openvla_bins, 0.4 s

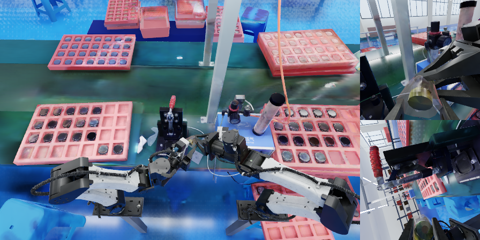R 68 78 855, -74 -27 62, 18 81 56, 22. L 40 101 848, 63 -62 47, 78 53 -33, 43. Camera 978, 0 -56 -83

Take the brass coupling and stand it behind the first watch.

128 128 128 128 128 128 51 128 128 128 128 129 128 109
